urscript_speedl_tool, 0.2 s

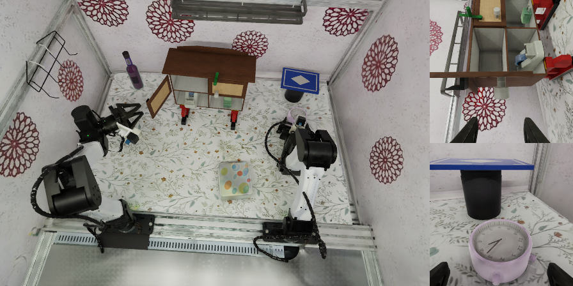R 376 892 567, 35 12 93, 94 0 -35, 93. L -275 721 510, 79 7 61, -6 100 -4, 45. Camera 935, 1 89 46, 100 -1 0

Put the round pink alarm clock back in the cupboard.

speedl(in_tool([0.000, 0.000, 0.000, 0.00, 0.00, 0.00]), a=5) # right
rq_move(0) # right
speedl(in_tool([0.000, 0.003, -0.002, -0.01, 0.01, -0.02]), a=5) # left
rq_move(130) # left
